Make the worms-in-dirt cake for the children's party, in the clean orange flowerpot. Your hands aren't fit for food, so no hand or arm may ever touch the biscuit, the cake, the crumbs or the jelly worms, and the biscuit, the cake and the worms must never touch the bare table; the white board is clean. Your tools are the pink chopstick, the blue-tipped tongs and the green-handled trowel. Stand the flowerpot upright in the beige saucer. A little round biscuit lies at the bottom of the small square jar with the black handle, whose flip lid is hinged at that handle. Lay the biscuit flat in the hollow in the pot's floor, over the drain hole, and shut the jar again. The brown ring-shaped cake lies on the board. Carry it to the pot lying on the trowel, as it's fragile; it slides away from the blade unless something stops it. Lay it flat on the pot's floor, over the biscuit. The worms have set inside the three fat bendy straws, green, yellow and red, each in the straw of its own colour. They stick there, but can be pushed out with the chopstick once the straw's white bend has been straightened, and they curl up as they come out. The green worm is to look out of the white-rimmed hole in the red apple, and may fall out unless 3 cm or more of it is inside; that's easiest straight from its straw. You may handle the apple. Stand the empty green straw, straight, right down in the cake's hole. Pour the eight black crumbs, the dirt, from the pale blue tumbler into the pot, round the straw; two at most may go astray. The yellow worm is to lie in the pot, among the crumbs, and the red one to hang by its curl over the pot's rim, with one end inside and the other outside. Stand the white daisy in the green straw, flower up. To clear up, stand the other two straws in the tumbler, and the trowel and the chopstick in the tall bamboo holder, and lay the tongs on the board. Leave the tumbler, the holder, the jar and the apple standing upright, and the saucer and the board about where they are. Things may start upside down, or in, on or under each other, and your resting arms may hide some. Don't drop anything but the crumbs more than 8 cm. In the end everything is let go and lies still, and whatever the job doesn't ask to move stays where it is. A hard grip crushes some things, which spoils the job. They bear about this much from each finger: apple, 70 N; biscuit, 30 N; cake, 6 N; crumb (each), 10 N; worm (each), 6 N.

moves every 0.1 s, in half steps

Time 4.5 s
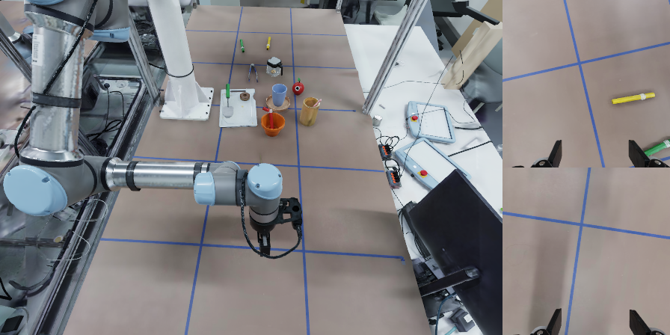C555 R508697323501600494505493400087 L536692733507600496470498405088

R502502532502504501500 L498504463492486504500
R505504565503508499500 L495508428487474508500
R508508613504514499494 L492512381476458513500
R511510647505518498494 L491514347471446517500
R515512678507522498489 L488516314463434521500
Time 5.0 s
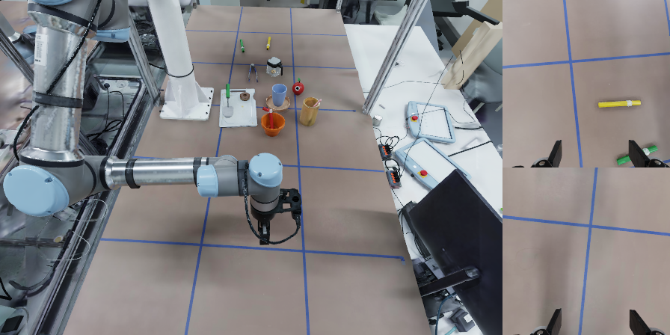C555 R509698334501600495500495400085 L536693721504599488485489402088

R514514699507524498489 L485518290460424524500
R515514715510526497490 L484520275457418527500
R515514721510528497491 L481520265454416529500
R516514725510528497491 L481522261452414530500
R515514727510528497492 L480522263452414530500
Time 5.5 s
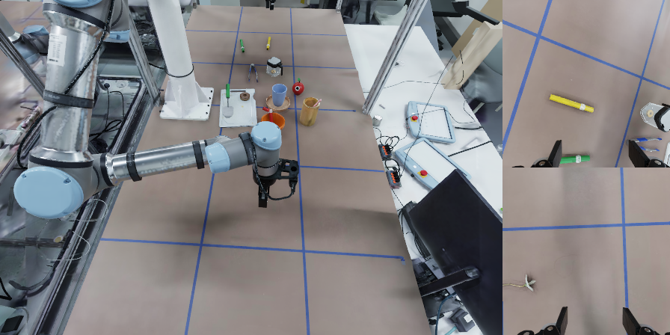C555 R512700365502600499486499401073 L534696690501595468526469408088

R512510675507520498495 L481518308462430525500
R512510675507520498491 L482518295459426526500
R512510680507522498495 L480520280455420527500
R515512696509524499491 L481522267452414528500
R516514711510526497491 L479522252449410531500
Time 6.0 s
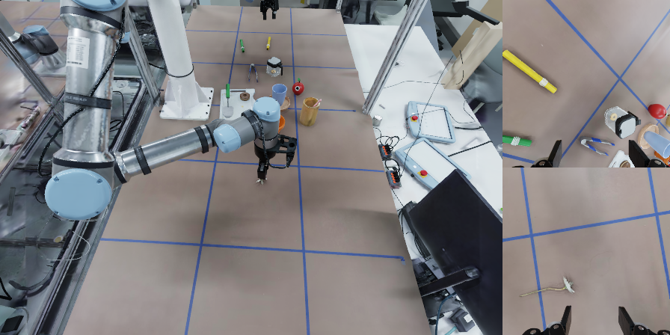C555 R514702393503600502475503403064 L533699662505588453559459430088

R515514721510528497491 L480522237445404532500
R516514725510528497492 L478522226442400533500
R515514727510528497491 L478520218440398534500
R514514729510528497492 L479518216440396534500
R514514729509528499490 L477516222440398534500
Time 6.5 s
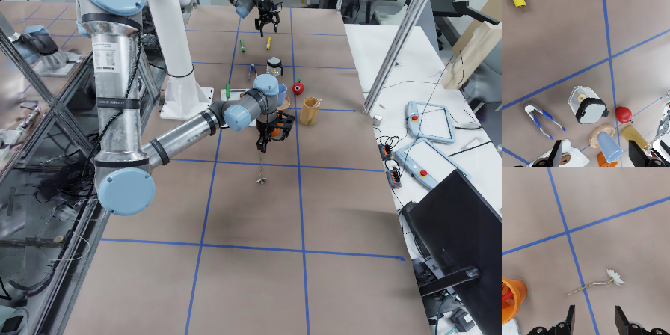C555 R516705426505600506461508408054 L531703625520576437587458477088

R516514730509528499491 L479514235442402533500
R516518730509528499490 L479514246445406530500
R518524726509528499491 L481516254448410529500
R517546704509526499493 L481518259448412529500
R515566683507522498494 L483518261450412527500
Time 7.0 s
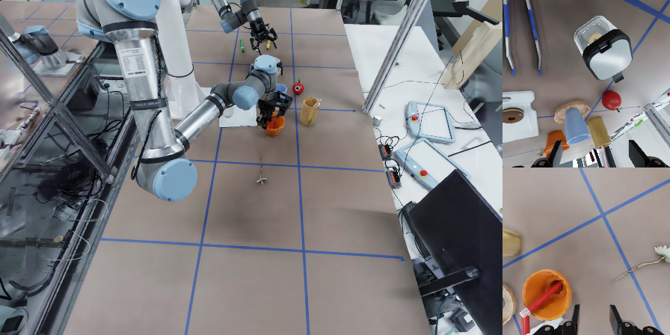C555 R519708459507599510448512415043 L529706587542562433591473532088

R513578635505516498500 L485528266450414527500
R510586594504510499500 L488536270453416526500
R506566557503506499500 L499562299461430522500
R504546531 L509582326468442519500
R503526516 L516590372479460512500
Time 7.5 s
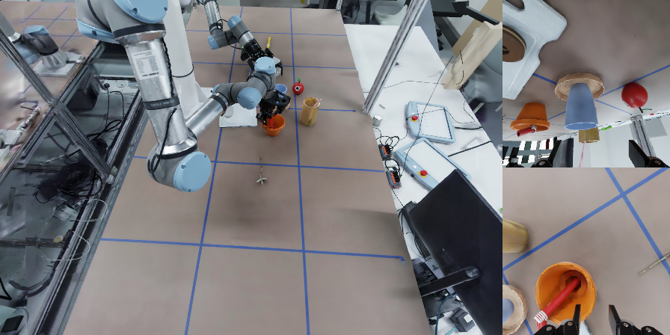C555 R521719473508599511444514419041 L528714555560554441573495569088

R501512509 L522590410487476508500
R501506504 L516568446492486504500
R501502504 L512544470496494501500
L507524486
L503512492
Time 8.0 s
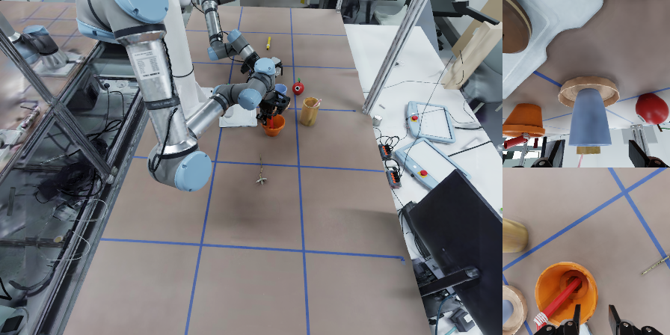C555 R521720474508599512444514419041 L531723547563553443567500574088

L501506496
L499504497
hold
hold
hold
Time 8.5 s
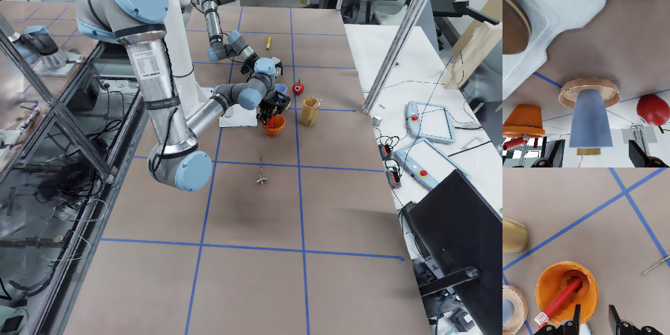C555 R521720474508599512444514419041 L531724546563553443567500574088

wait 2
R501516496 L510508489
R500534494 L520516477499500502500
R502552494 L534530463
R501566496 L548538453
R503566499 L550540454
R502564501 L550540454
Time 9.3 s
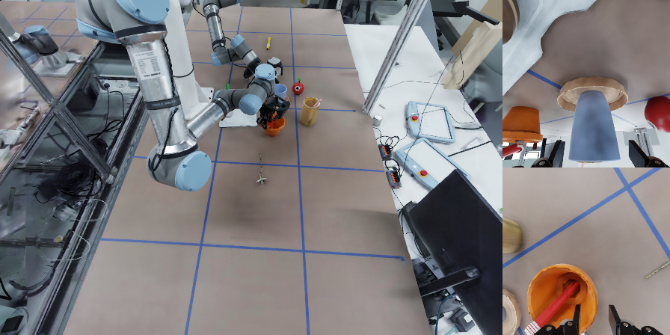C555 R521727473508599512444514419041 L535728541563553443567501574088

R503558503 L546536459
R503554503 L545534462
R502540505 L532524473
R503528503 L523516482
R501516503 L514508490
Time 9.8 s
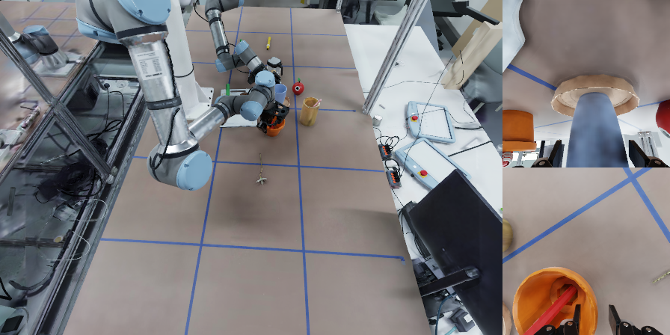C555 R522734474508599512444514419041 L540733536563553443567501574088

R501508503 L508504496
R499504502 L505500498
L504500499
R500502500500500500460 L502498501500500500472
R500502500500500500460 L502500501500500500472
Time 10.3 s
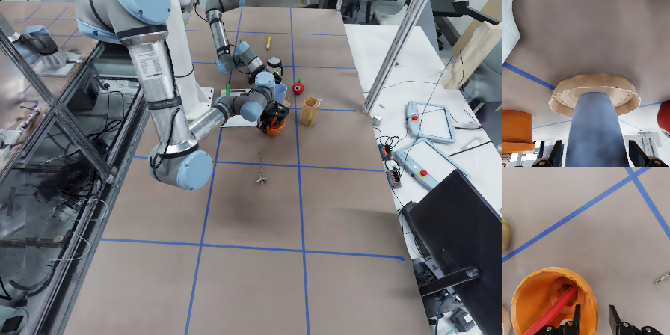C555 R522734474508599512444514419041 L541733535563553443567501574088

R500500500500500500460 L499500502500500500472
hold
R500500500500500500474 L499500502500500500485
R500500500500500500489 L499500502500500500485
R500500500500500500489 L499500502500500500485
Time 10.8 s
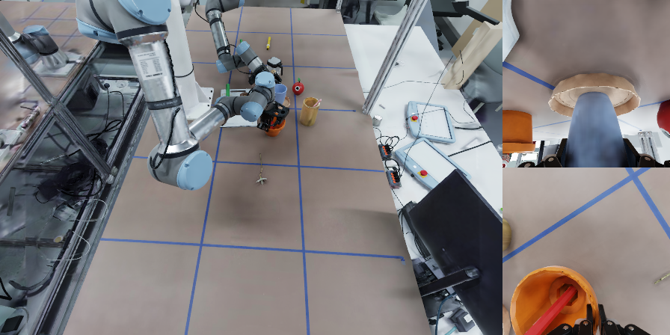C555 R522734474508599512444514419011 L541733535563553443567501574075

R500500500500500500489
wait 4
L499478497
L499458497
L499422497
L500392500
R500482500 L506368508
R500464500 L509354516
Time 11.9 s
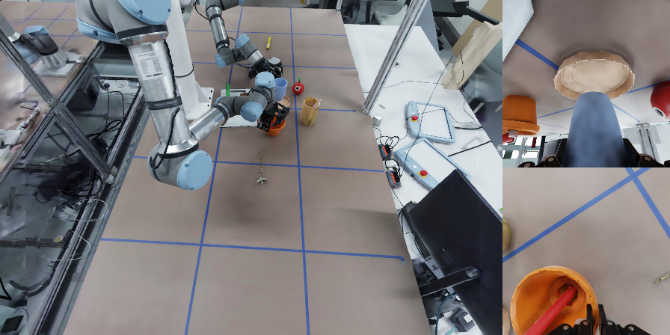C555 R521734474508599512444514419011 L541721535563553443567501574075

R501444503500498500490 L528362548
R504428506500494500490 L543374578
R515430524500484500490 L563408613
R525434544500472500490 L575440638
R535452565500462500490 L585466654
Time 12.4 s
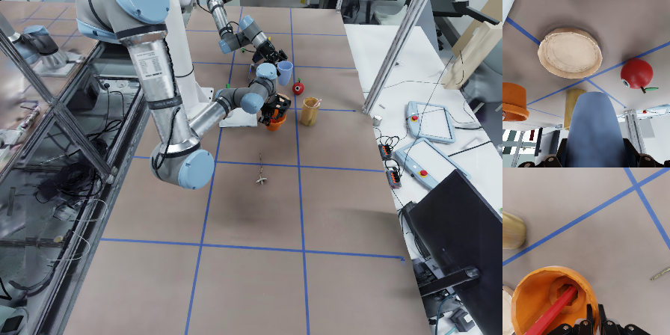C555 R523725477507599512448514416011 L548705548563553443567501574075

R540468579500454500490 L590482664
R544482587500448500490 L592492669
R547492590500446500490 L593496672
R549496593500444500490 L595500674
R549498593500444500490 L595502674
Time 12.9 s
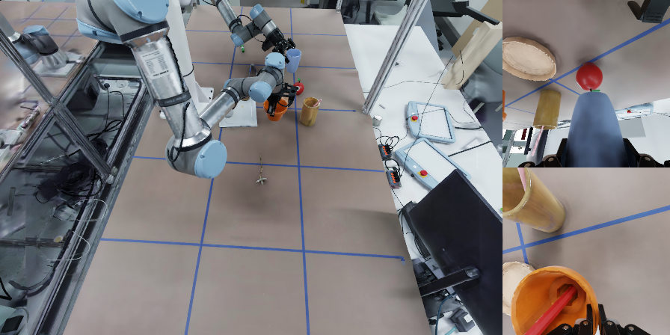C555 R529723490504599513472514405011 L562703573563553443567501574075

R550500595500444500490 L596502675
R550500595500444500490 L596502675
R550500595500444500490 L595506674
R550500595500444500490 L593510673
R549500593500444500490 L583538658
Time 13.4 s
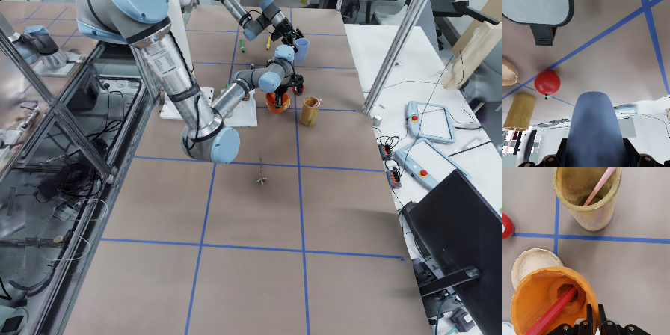C555 R536723504499599514501514401011 L576704598563553443567501574075

R549500593500444500490 L574564642
R549500593500444500490 L555596605
R550498595500444500490 L539620572
R549498593500446500490 L524618542
R547498590501448498490 L513612524
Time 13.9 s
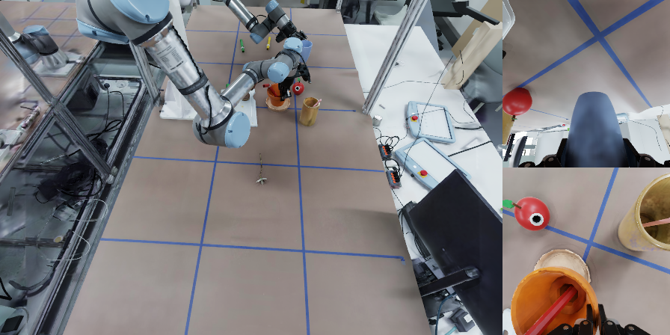C555 R543724518495599513529514405011 L584718614563553443567501575075

R537498565501460498490 L505582510
R525498544500474500490 L503554503
R514498526500484500490 L500530500
R508498513502492501490 L501514498
R504498506 L501506498
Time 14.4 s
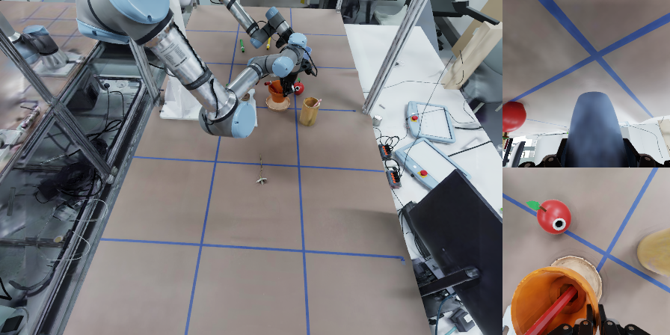C555 R546724525494599512542514410011 L585726615563553443567501575075

R503498503
R504498501
R503496499
R503498499
hold
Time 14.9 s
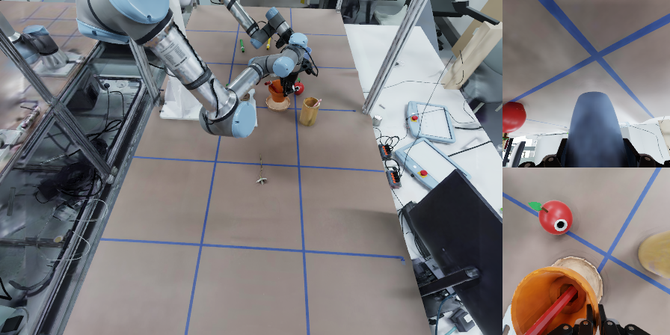C555 R547723525493599513543515411011 L585726614563553443567501574075

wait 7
R497518501501500498490 L497518501
R497534503503500497490 L497536503
R496548505 L497546503
R494558506 L497550501
R494556504 L498538499
R495550502 L498526499
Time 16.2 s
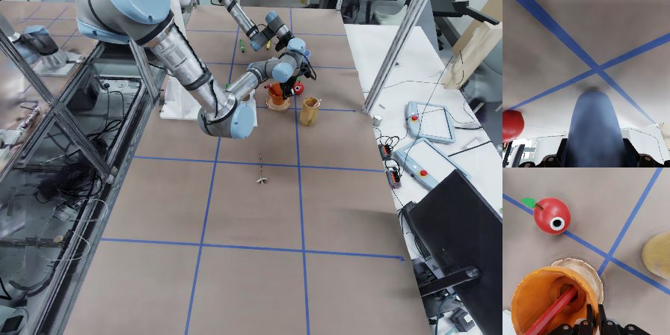C555 R547729525495599514542515411011 L584732615563553443567501574075

R497536501 L500516500
R497524501 L500508500
R497514501 L500504500
R497508501
R497506501
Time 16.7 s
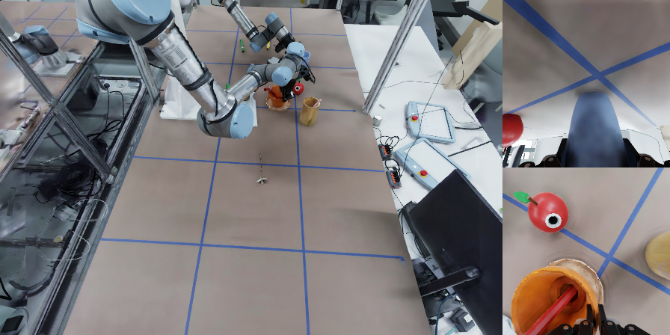C555 R546733525495599515543515411011 L584734615563553443567501574075

R497504501
hold
hold
hold
hold
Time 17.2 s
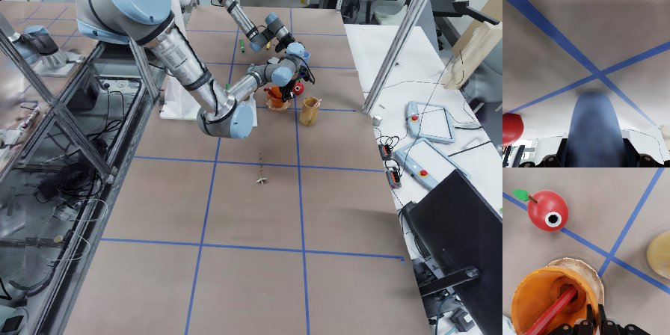C555 R546733525495599514543515411011 L584733614563553443567501574075

hold
hold
R500498500501500498524 L502500501502500501514
R500498500501500498524 L502500501502500501513
R500498500501500498524 L500500500500500500513
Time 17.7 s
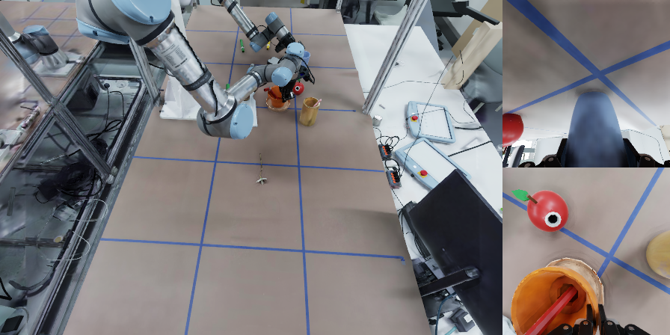C555 R546733525495599515543515411015 L584733615563553443567501574078

R499500502500500500524 L500500500500500500513
R500500500500500500516 L500500500500500500507
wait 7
R501480498 L488484511
R502458494 L476470521
R500422477501500498500 L455440538
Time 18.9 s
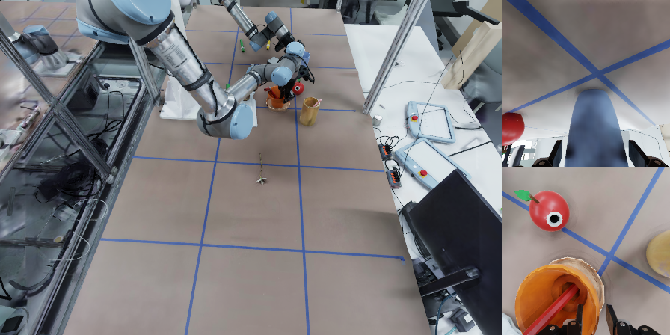C555 R546731525495599515543515411035 L583732616563553443567501574087

R497390459501502496500 L438418553500504500500
R481388415499506489500 L430408531508526496500
R464390378500510483500 L427408504515548493500
R448404345498514476500 L434420471521570488500
R436416322497518472500 L441434444527586484500
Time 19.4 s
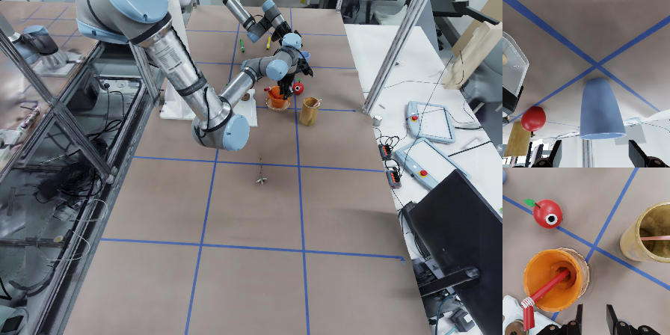C555 R543718515500599515541513410035 L575721619556555438575497566087

R428422308498520470500 L449444427529596483500
R425426301498520470500 L453452416530600481500
R423428298498520470500 L457456415530602481500
R421428298496520469500 L458458414529602483500
R425432307498518470500 L460460414529602483500
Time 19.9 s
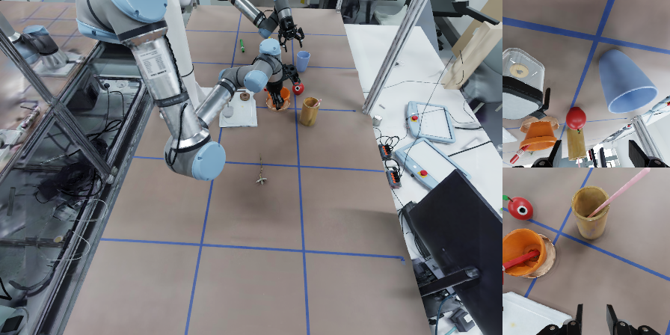C555 R531706483518598512533505406035 L567713606523563426597481514087

R428434315498518470500 L460460414529602483500
R438442341498516474500 L459464410529602483500
R445450365500514477500 L458466407529602483500
R462462407499510485500 L455472398531602483493
R475474443499506489500 L453476391529602483493
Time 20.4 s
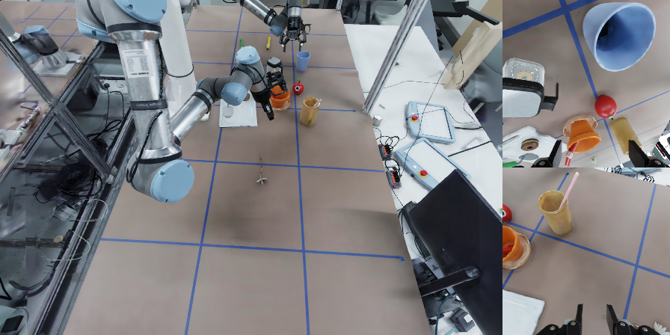C555 R522699460531595509525500403035 L561709593492574434588474460087

R487484470500502494500 L449480379529604483486
R494492485 L447488372529604484487
R498494495 L440498361529604484483
R499496497 L437504351530606485484
L432510341531610483481
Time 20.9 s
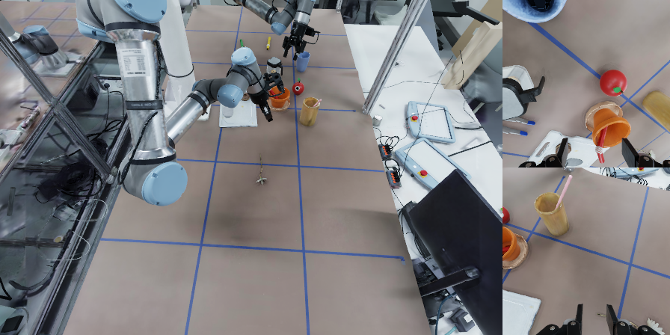C555 R521697457533594508525500403035 L555708575471584455556477421070

L428514334533612484481
L426516329536616483480
L422516325536618483481
L421524331535616484481
L423532342534610486482
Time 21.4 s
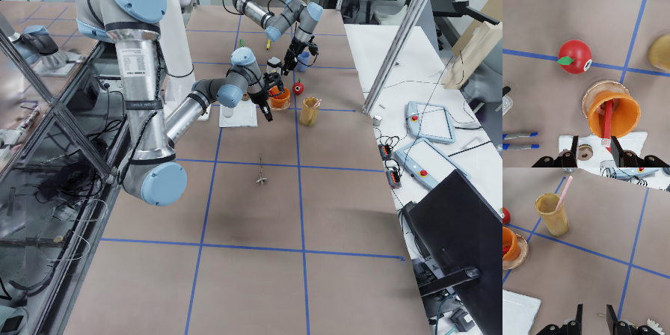C555 R521697457533594509525500403035 L545711551464593489503490401046

L433546382527584490489
L441558419519560494490
L457548452510536495500
L473536474505518498500
L484520486503510499500
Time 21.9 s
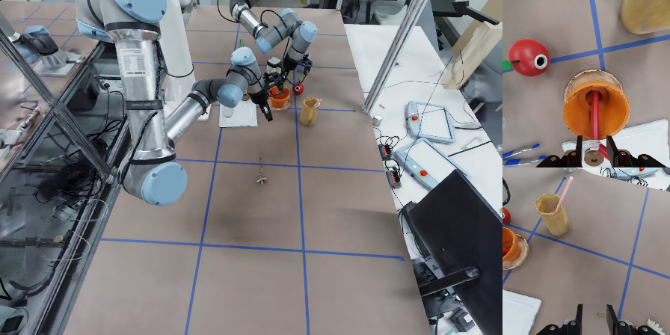C555 R521697457533594509525500403035 L538718539467594509473500404036

L491510490
L496504494
L497502497
L497502497
hold
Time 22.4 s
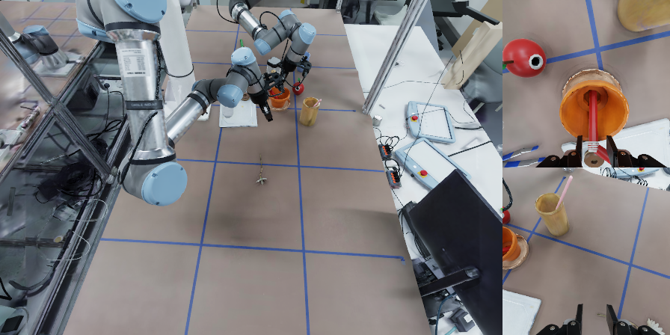C555 R521697457533594509525500403035 L537719538468594510471500404036

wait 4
L504520499500500500495
L508542496500502500495
L506564496500504500492
L503580497
L496582499500506500500
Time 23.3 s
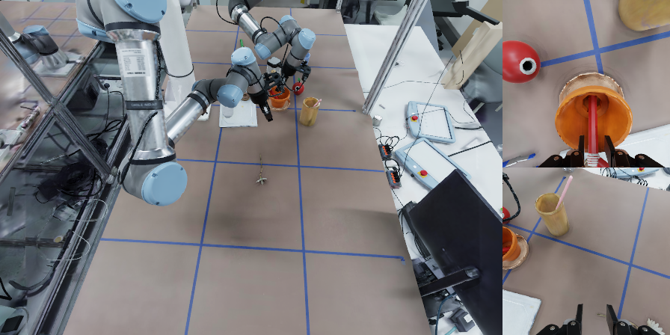C555 R521697457533594509525500403035 L538725537468594510470500405029

L491580501
L486574504
L483570507
L485552507
L490538509
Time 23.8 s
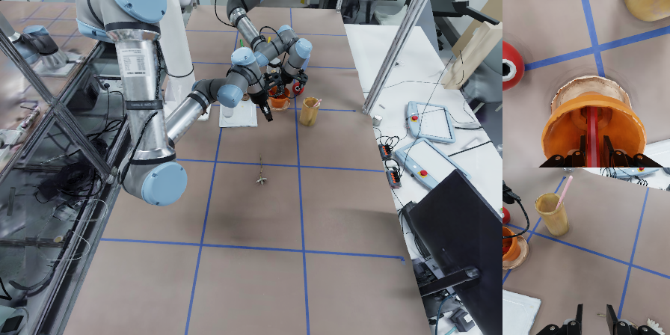C555 R521697457533594509525500403035 L536736537468594510468500405028

L494522506
L498514506
L498508506500500500472
L500506506500500500472
L501504504500500500472
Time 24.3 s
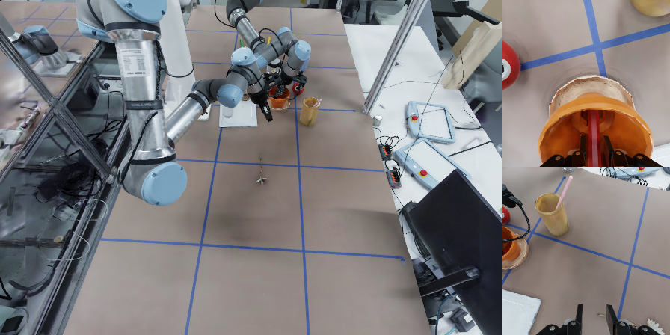C555 R521697457533594509525500403035 L535738538468594511468500405022

hold
L500500500500500500484
L500500500500500500484
L500500500500500500484
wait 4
L500476500
L500454500
L500416500
L503384499
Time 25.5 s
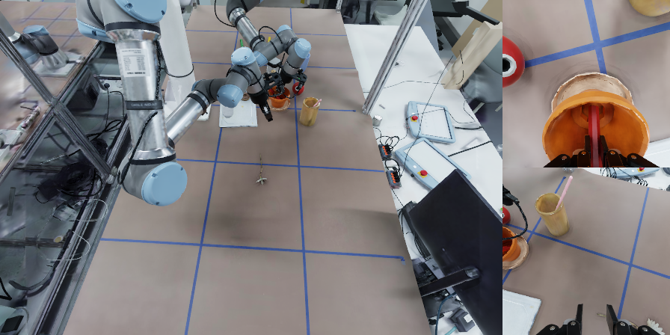C555 R521697457533594509525500403035 L535734538468594511468500405016

L504360501
L503344503500498500490
L513354542503486491490
L523368582505476480490
L534410630508462469490
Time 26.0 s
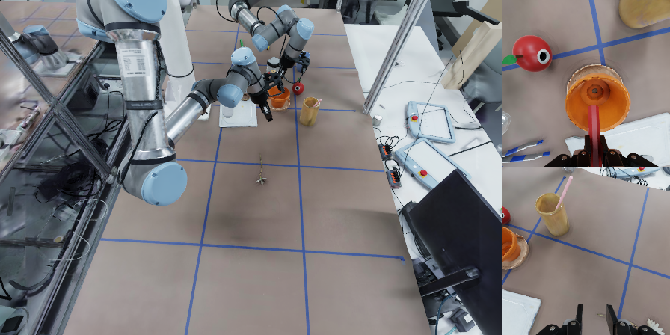C555 R521697457533594509525500403035 L536713542470595510472502404016

L543448671511450462490
L549476697513444456490
L553494710514438452490
L554502717513438450490
L556506720513436450490
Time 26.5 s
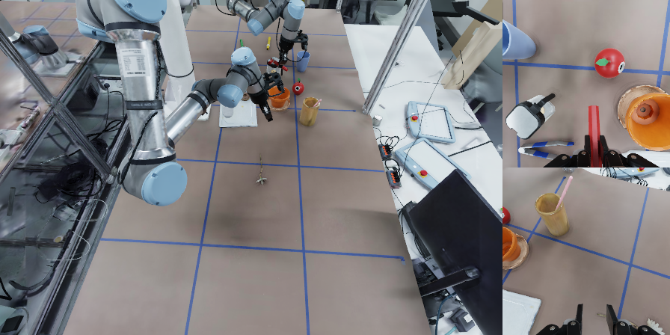C555 R521697457533594509525500403035 L543710571489599512502512401016

L556508720513436450490
L555508722513436450490
L554514717513438450490
L553518715512440451490
L552532706511446455490
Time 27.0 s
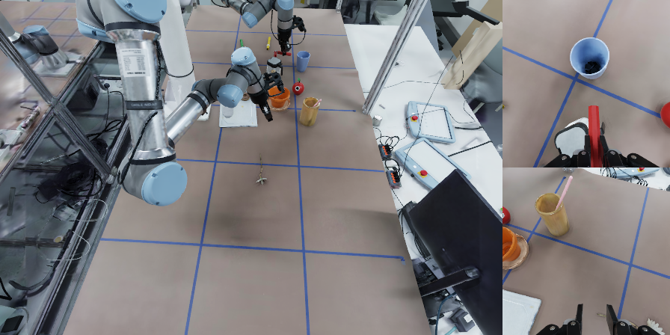C555 R521697457533594509525500403035 L551713604510598519537514408016

L549542697512450460490
L546558685510456465490
L542570673508460469490
L540582662507466473490
L537592657507470475490
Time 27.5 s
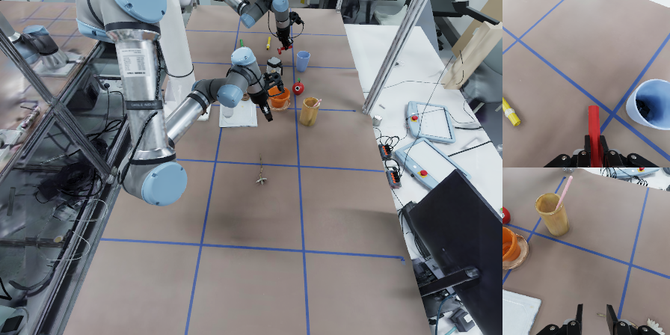C555 R521697457533594509525500403035 L558722632522594527559510420016

L535596650505474479490
L535598643505476479490
L529588624506478483490
L524578608505482485490
L516554575503488491490
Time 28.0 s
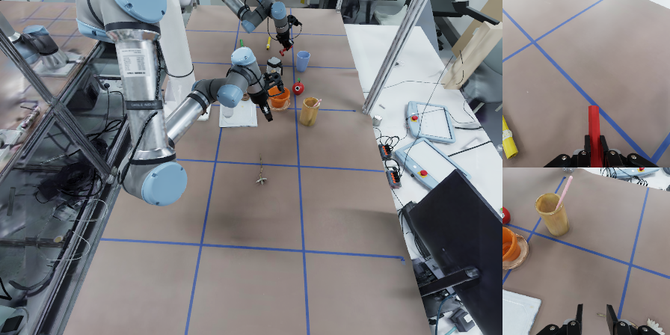C555 R521697457533594509525500403035 L563736652528590533569505428016

L511534548502492494490
L506518525
L504510512
L502504505
hold
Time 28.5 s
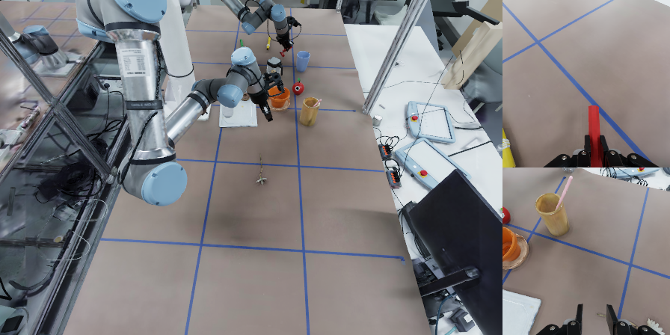C555 R521697457533594509525500403035 L563739656528590534571505430016

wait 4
L501512496
L501524496
L501538496
L499548496
L499548497
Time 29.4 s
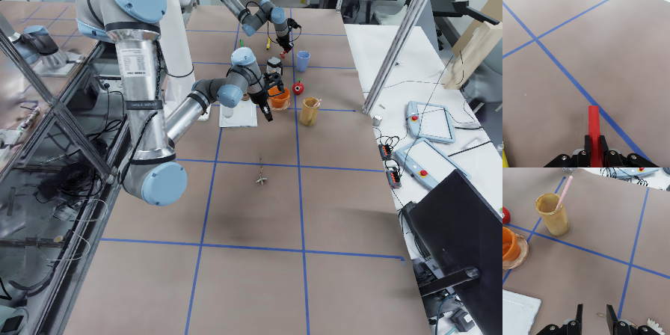C555 R521697457533594509525500403035 L564743656528589535571504430016

L499546497
L499534497
L497524497
L497514497
L497508497
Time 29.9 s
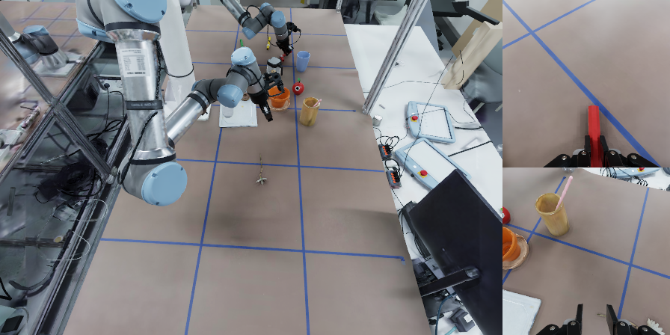C555 R521697457533594509525500403035 L564748656528589534571504430016

L499504497
L499504497
hold
hold
hold
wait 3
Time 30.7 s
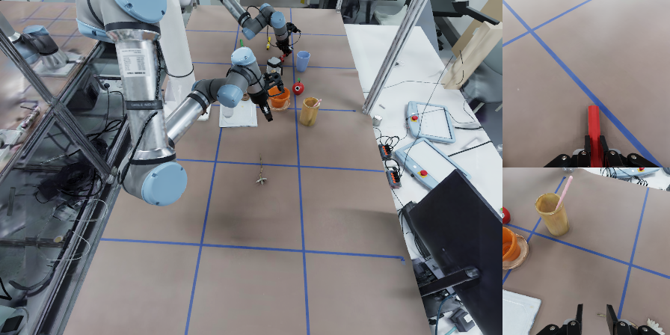C555 R521697457533594509525500403035 L564748656528590534571505430016

L499498502500500500520
L499498502500500500520
L499498502500500500520
L500498500500500500520
L500498500500500500511
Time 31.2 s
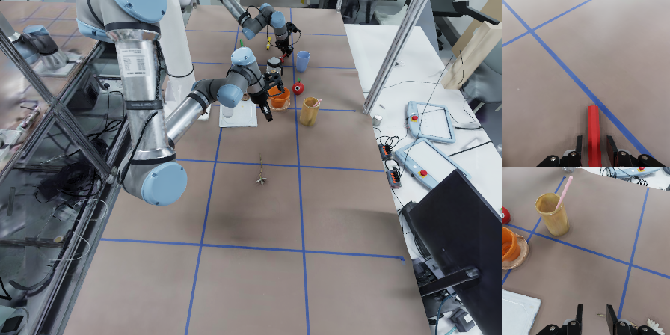C555 R521697457533594509525500403035 L564748656528590534571505430036

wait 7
L499478497
L497456497
L491416490501504498500
L486384485499506497500
L469372468499530491508
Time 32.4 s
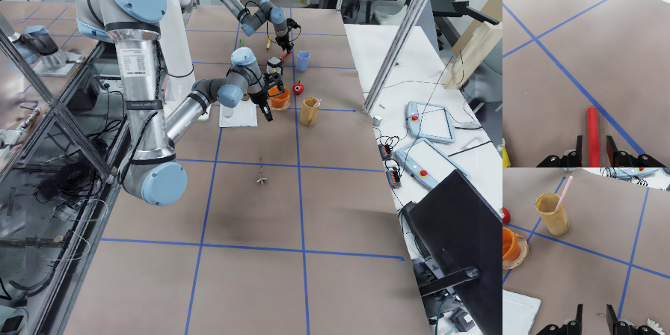C555 R521697457533594509525500403035 L563740655529589534570504429036

L450372453499552485508
L436390440497572478515
L423412429496588473515
L418428423497596472516
L415436420496600469515
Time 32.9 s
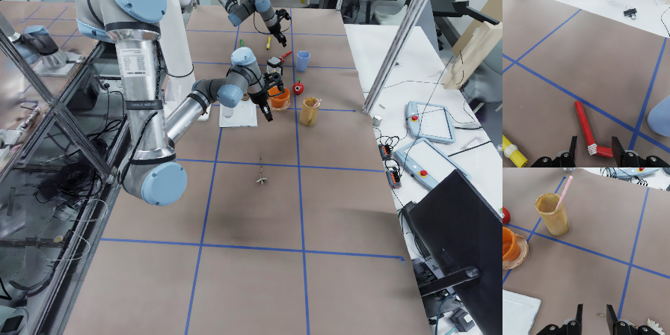C555 R521697457533594509525500403035 L554724647548586518540497408050

L414442418496602467516
L412444417496604467515
L410444418496604467515
L410444418496604467514
L410446418496604469515
